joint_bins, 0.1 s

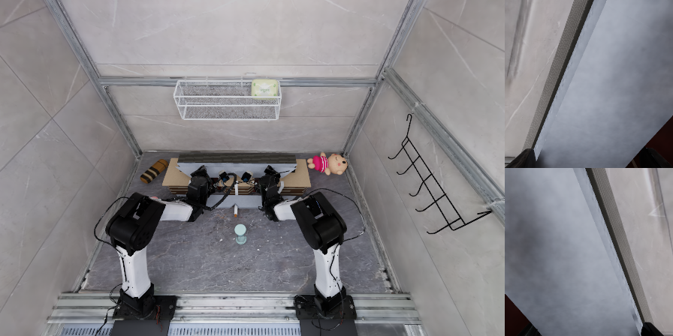R joints 29 116 57 44 28 -59, 500 -123 117, 97 0 -25, 23 -39 89, 71. L joints -25 113 54 44 -24 61, 501 147 118, 97 0 -25, -24 -39 -89, 72. Camera -125 -53 888, 65 -1 -76, 0 -100 0

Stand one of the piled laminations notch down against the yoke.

128 129 129 127 128 128 195 128 128 128 128 128 128 194
